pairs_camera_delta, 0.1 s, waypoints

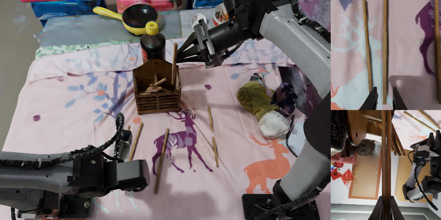R 34 -131 592, -88 34 34, 23 92 -31, 12. L -119 171 690, 10 9 99, 97 21 -11, 23. Camera 733, -1 -49 -87

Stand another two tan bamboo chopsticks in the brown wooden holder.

R: position x=-5 y=+13 z=+72 rotation rx=-1.1 ry=-0.3 rz=+0.1 grip=-12 | L: position x=+0 y=+0 z=+0 rotation rx=-0.1 ry=-0.1 rz=+0.1 grip=-1
